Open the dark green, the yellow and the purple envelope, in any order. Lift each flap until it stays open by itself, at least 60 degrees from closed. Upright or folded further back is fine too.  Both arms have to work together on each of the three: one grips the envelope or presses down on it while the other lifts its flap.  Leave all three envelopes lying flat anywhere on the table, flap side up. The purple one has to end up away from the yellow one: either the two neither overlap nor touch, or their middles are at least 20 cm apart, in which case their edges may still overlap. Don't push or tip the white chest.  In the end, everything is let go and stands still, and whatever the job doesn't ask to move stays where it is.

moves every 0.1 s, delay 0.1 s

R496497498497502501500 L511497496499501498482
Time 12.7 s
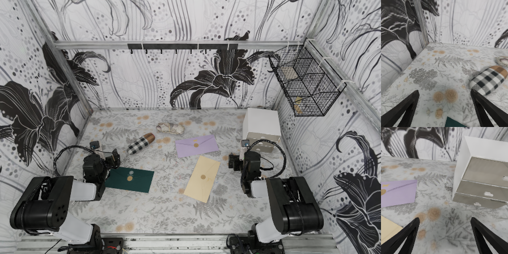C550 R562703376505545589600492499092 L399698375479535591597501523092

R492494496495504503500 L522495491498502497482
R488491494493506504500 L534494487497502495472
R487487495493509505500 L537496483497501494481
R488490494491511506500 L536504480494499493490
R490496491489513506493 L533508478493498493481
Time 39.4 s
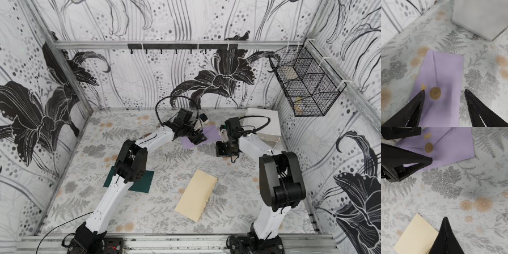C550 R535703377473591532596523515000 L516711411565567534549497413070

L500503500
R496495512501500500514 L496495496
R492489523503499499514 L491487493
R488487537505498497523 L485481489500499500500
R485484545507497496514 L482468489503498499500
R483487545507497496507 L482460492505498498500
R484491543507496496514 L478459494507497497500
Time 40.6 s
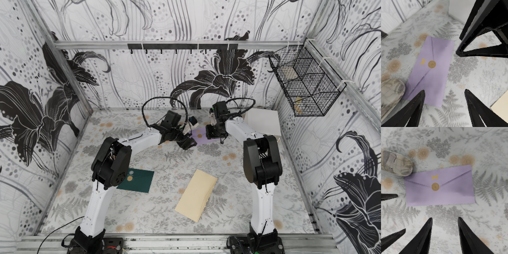C550 R526701404478589541597514522050 L501703397562571533552494415070

R484502543507496495514 L471479489506496497506
R484504544507496495514 L471480490506496497506
R485506543507496495507 L471483489505497498500
R489504529505497496500 L481485496505498498500
R491505524505497496500 L484488497505498498500
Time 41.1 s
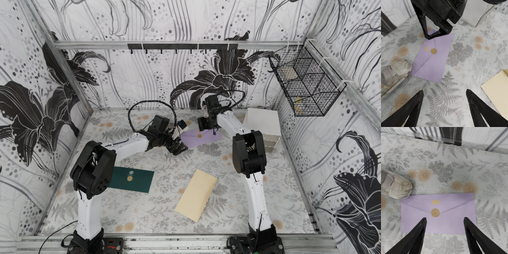C550 R520705422480586547596507527068 L489699388561570536556495417076

R491505522504497496500 L485492496505498498500
R490504526505497497500 L483495493504498499500
R490506523505497497500 L485493497504499499500
R492506515503498498500 L489490501505499498500
R493505512502498498500 L491492502505499498505
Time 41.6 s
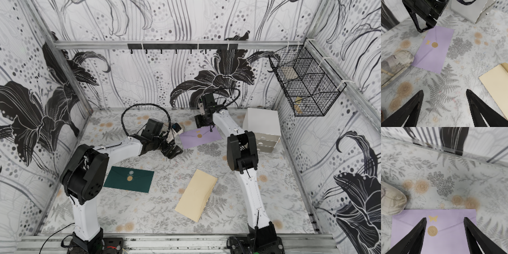C550 R517708430482585549595503530068 L484699384561570538557495418076

R494503512503498499500 L492495501504499498505
R494503511503498499500 L493496502504500499500
R495505509503498499500 L494496502504500499500
R494504510503499499500 L494496502504500499500
R494504511503499499500 L494496502504500499500
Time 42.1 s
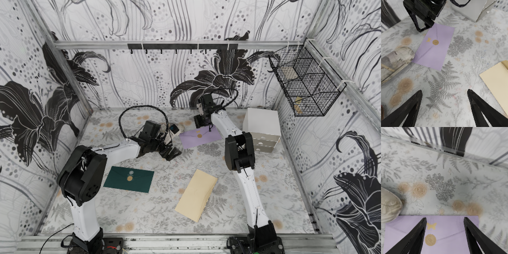C550 R517711432483585550595501531068 L482701383560570538558494419080

R493501511503499499500 L494494503505500499500
R494500507503499499500 L495493504505500499500
R496499504 L497491505505500499500
R496499503 L498491506505500499500
R497499503 L497492505505500499500
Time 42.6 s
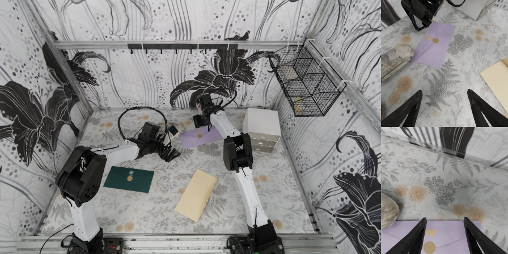C550 R516712434483584551595500531068 L481701382561570538558495419080

R497499503 L497493504504500499500
R497498503 L498496503
R497498503 L500498502
R498499503
R499499503
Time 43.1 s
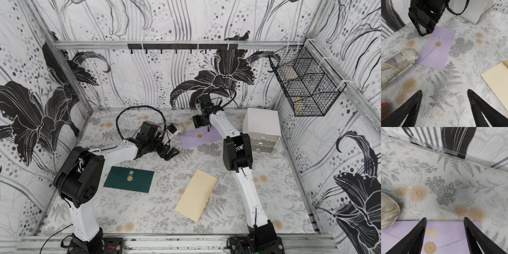C550 R515712434483584551595500532068 L480699384561567541558497419080

R500499502
hold
hold
hold
hold
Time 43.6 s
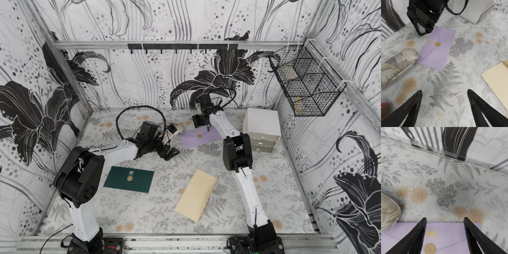C550 R515711434483584552595499532068 L480699384561567541558497418080

R500512500
R500524500
R501530499
R501529497
R501519498
R501511499
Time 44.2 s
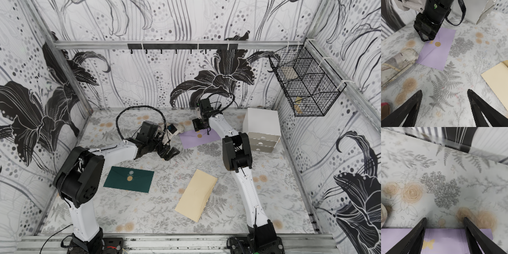C550 R515719434483583553595499532068 L480699384561567541558497418080

R500506496501500501500
R500504492500501500500
R500504482
R499505474497501499500
R498505464495501499500
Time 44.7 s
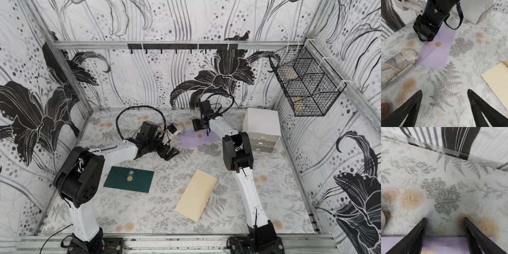C550 R514719435481579559595499531068 L480699384561567541558497418080

R497505459494501499500
R497505457494501499500
R497506457494500499500
R497506457493501499500
R497506457493501499500
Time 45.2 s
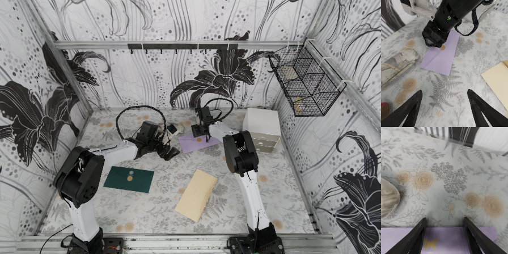C550 R513719425482579559595499531068 L480699383561568541558497418080

R497507456493501499500
R497507457493501499500
R499508464493501499500
R500508467493501498500
R502509469492500498500
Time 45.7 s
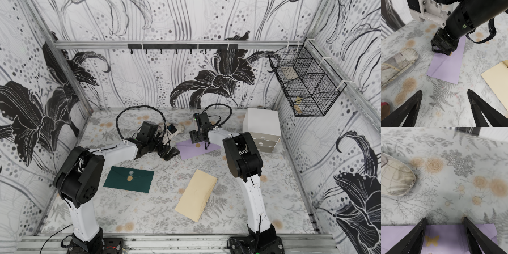C550 R511718415482579559595499531068 L480699383561568541558497419080

R502509468492500498500
R502509469491500498500
R502509469491500498500
R503510473491500498500
R503510472491500498500
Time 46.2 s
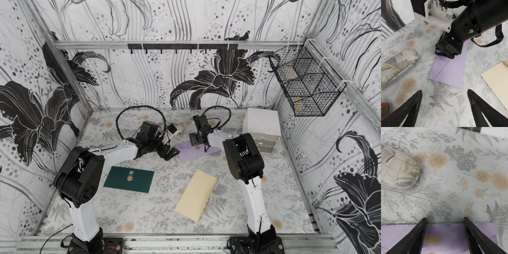C550 R510718411482579559595499531068 L480699384561567541558497418080

R503510472491500498500
R503510470491499497500
R503510472491499497500
R504511474491500497500
R504510476491500498500
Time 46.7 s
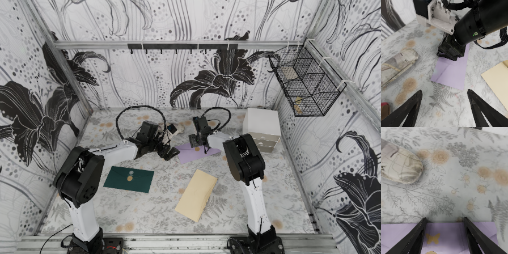C550 R510718409482579559595499531068 L480699384561567541558497418080

R505510477491500498500
R505510477491500498500
R505510477491500497500
R504510480492499497500
R504509484493500498500
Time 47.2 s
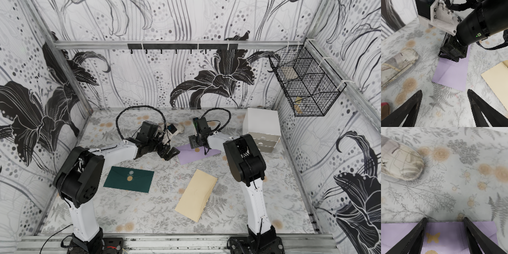C550 R510718407482580558595499531068 L480699384561567541558497418080

R504509488494500498500
R504509491495500498500
R504509493496500498500
R503508495496500498500
R503508495497500499500
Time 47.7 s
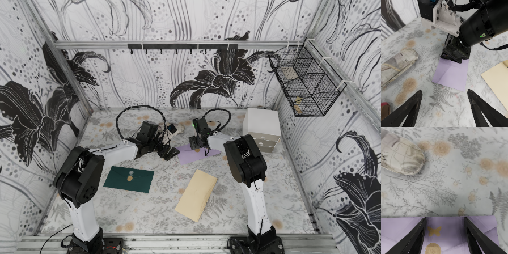C550 R510718405483581555595499531068 L480699384561567541558497418080

R503508495497500499500
R503507495497500499500
R503507495497500499500
R503507495497500499500
R503507496497500499500
R503507496497500499500
R503507496497500499500
R503507496497500499500
R503507496497500499500
R503507496497500499500
R503507496497500499500
R501493499497500499500 L501499497
R500478503497500499500 L503496493
R499467506 L503495491
R504460507499498502500 L514497495
R508452510502496505500 L525499500500498500500
R514450510503493509500 L534503509
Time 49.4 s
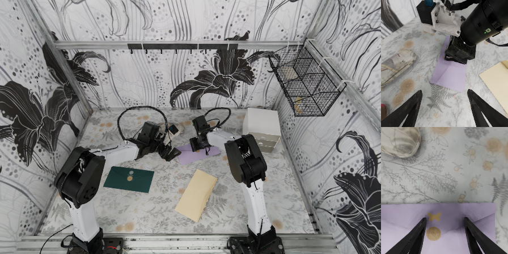C550 R513718398487590541595499532068 L483699382561568541557497418080

R523448511504492512500 L537510517500497500500
R521446516506491513500 L530516519499496501500
R519452516507490514495 L527518522499495501500
R516460514507488514495 L527515524500496500500
R514465516508488514492 L527514523500496500500
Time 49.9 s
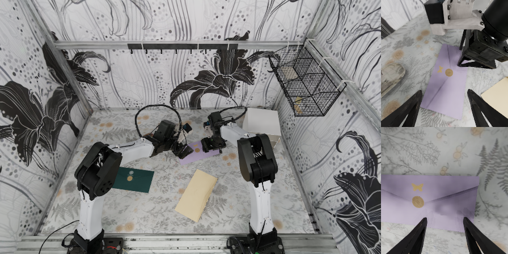C550 R526715390479596521593512536065 L498703389561568541557498418080

R510465520511490513492 L521513518499497500500
R504468525514492511492 L515514514499497501500
R499470528516493509492 L511513512499497501500
R497473530517494508492 L509512511499497501500
R497475532517495507492 L507512509
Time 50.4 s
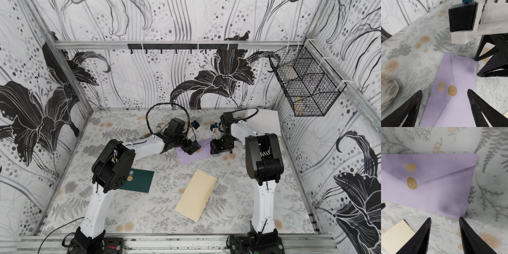C550 R532715385469595510588525540050 L507706396561567543559498419080

R498476533517496506492 L506511507
R500478534517497505492 L505510506
R499479534517498505492 L504509505
R499480535517498505492 L505509504
R499482534517498505492 L505510504
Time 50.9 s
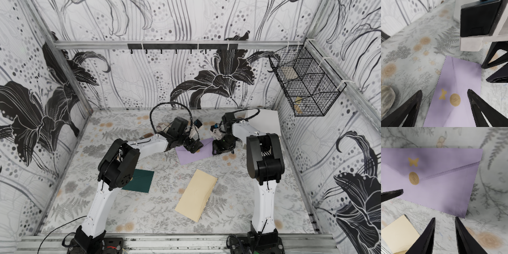C550 R533715384467594507586527543034 L510708400561566543559498419080

R499482535517498505492 L503509503
R498482535517499505492 L501509501
R497482535517499504492 L499507500
R496482535517499504492 L499506500
R496482535517499504492 L499506500
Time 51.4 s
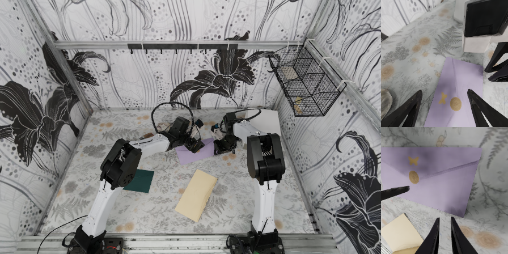C550 R534715384466594507586528543020 L511709400561567543559498419080

R497482535517499504492 L499506500
R497483534517500504493 L499506500
R497483532516500503495 L500504500
R497484528514500502495
R496486523511500502495
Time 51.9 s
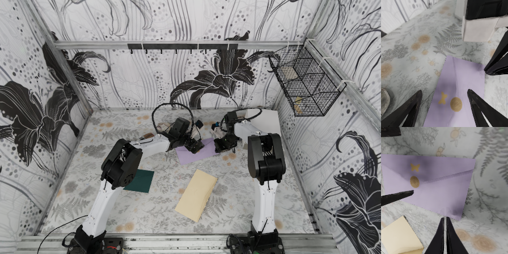C550 R534714387464592512585528545004 L511711400560568543560498420080

R497488517509500501500
R499491511506500501500
R500495504
R500496501
R500496500
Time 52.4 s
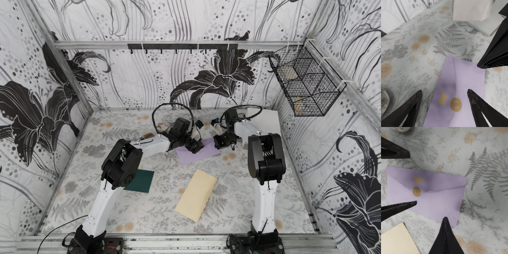C550 R533712393462591519584525547000 L511711400560568543560498420080

R500498499
R501500498
R500502498
R500501498
R500502498
R500501498
R500501498
R500502498
R500501498
R501502498
R500512499 L500509498
R501522500 L501518497
R501527500 L500523497
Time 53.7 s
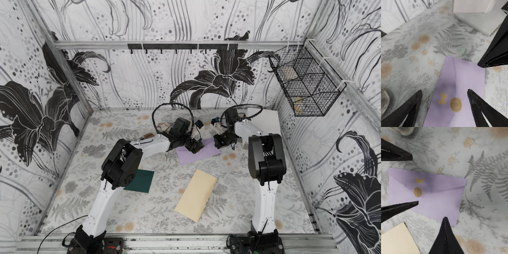C550 R533711393462590520584525548000 L511711400560567543560498420080

R501529500 L499529495
R502529500 L496530493497500502500
R503531498 L494527493496499503500
R503528498 L496518494497499502495
R502524498 L496512495498499501495
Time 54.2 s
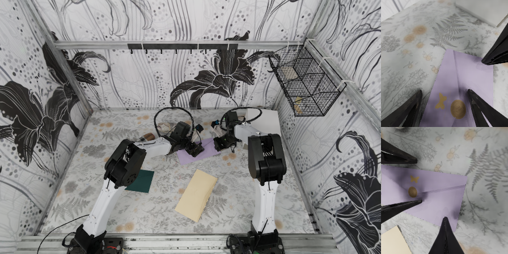C550 R533715392462590522584524548000 L511718400559569542560497420080

R501521499 L497511495498500501492
R501520499 L497511495498500501492
R501520498497500499500 L497511495498500501492
R501520497496500499500 L497511495498500501492
R501518497496500499500 L497511495498500501492
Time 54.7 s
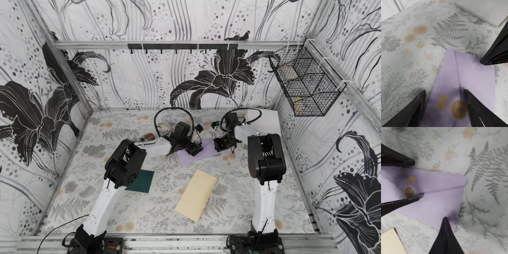C550 R533718392462590522584524548000 L511718400559568543560498420065

R501511498 L496511495497500502492
R501509498 L496511495497500502492
R501509498 L495511495497500503492
R501509498 L495511494496500502492
R501508498 L496511493496500502492
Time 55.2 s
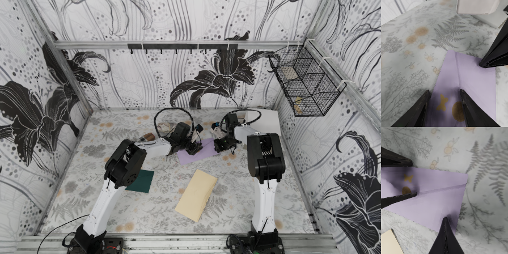C550 R533719392461590521584525548000 L511718400559567544561499421052

R502508498 L496511493496501502492
R502509498 L496511493496500502495
R502508498 L496510493496500502495
R502508498 L496512488490501501506
R502508498 L497513484483501499500
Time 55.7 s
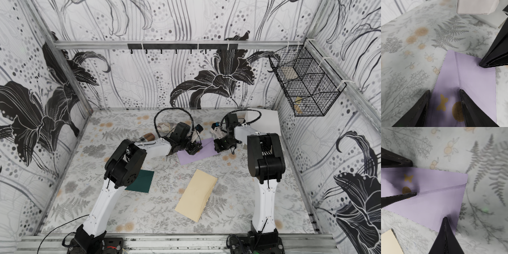C550 R533719392461590521584526548000 L511718400559567544561499420052

R502508498 L498510485478501497500
R502509498 L500506485474502494500
R502508498 L500505486473502493500
R502508498 L500505485472502494500
R502508498 L500504485472502494500
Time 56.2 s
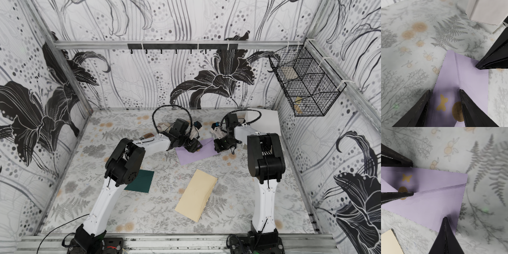C550 R533719392461590521584526548000 L511717400563570533560482422051

R502509498 L500504485472501494500
R502508498 L500503485473501494500
R503508498 L499502486473501494500
R503508498 L499501490476500494500
R503508498 L498501494478499495500
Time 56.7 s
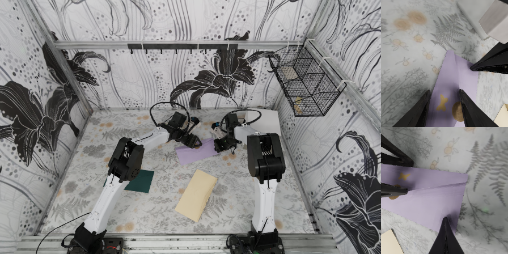C550 R533719392461590521584526548000 L510716401569570516557459429051

R502508498 L501489502489499496514
R502508498 L504477509499499497515
R502508498 L504478510504499499510
R502508498 L503479510512499501512
R502509498 L504478509519499503512
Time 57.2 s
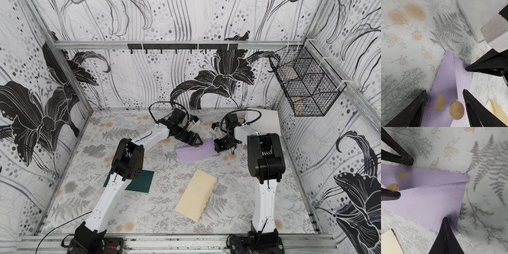C550 R533719392461590521584526548000 L511714401572569508556449435067

R502508498 L502480509525499505514
R503508498 L500481511528498507508
R503508498 L499483514529498507508
R502508498 L498484516529498506500
R502508498 L498484516528498506500
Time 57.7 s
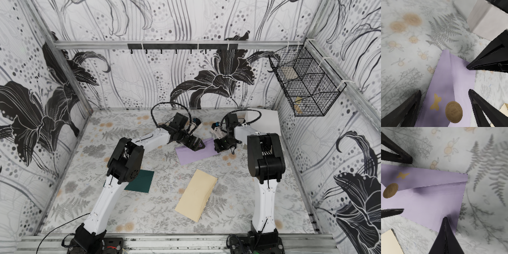C550 R533719392461590521584526548000 L512715399567571521557468425085

R502508498 L498485517529497506500
R503508498 L498486517529497506500
R502508498 L497487515528498507500
R502508498 L494484520528498507500
R502509498 L490480524529498508500
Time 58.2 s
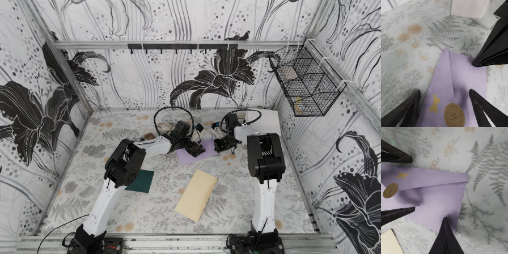C550 R533719392461589521584526548000 L512718398562569538558494419086

R503509498 L488476528528498508500
R503508498 L485474532529497509500
R502509498 L483476535527496510495
R502508498 L481478535525495510495
R502508498 L480479535519495509492
